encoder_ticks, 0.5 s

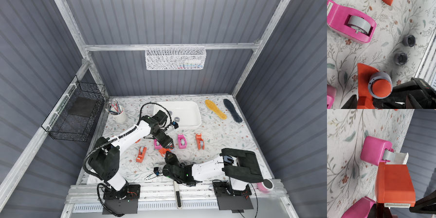R joints 82 102 41 19 54 -64, 186 43 82, 86 31 -41, 33 29 90, 9. L joints -38 93 72 -54 29 15, 220 33 138, -14 -52 -84, -81 -43 40, 58. Camera -121 66 886, 63 0 -77, -2 -100 -1
2976,3208,2510,2263,2661,1325,9,1620,3102,2871,1436,2382,2218,58

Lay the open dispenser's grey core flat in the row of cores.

2976,3208,2510,2263,2661,1325,0,1610,3101,2836,1480,2376,2202,49
